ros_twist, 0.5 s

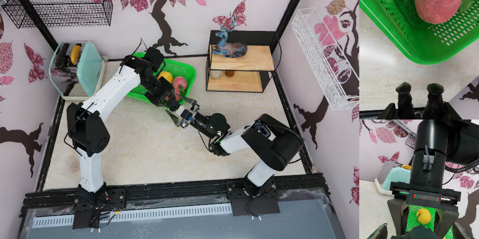R 292 -15 221, 61 77 19, 62 -61 49, 72. L 346 7 171, 2 -43 -90, 57 -74 37, 50. Camera -140 -16 882, 48 -2 -88, -7 -100 -1

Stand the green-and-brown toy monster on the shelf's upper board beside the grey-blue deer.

right_twist: {linear: {x: 0.001, y: 0.000, z: -0.001}, angular: {x: 0.01, y: 0.00, z: -0.01}}
right_gripper: {position: 0.063}
left_twist: {linear: {x: 0.000, y: -0.001, z: 0.000}, angular: {x: 0.00, y: -0.01, z: 0.00}}
left_gripper: {position: 0.008}
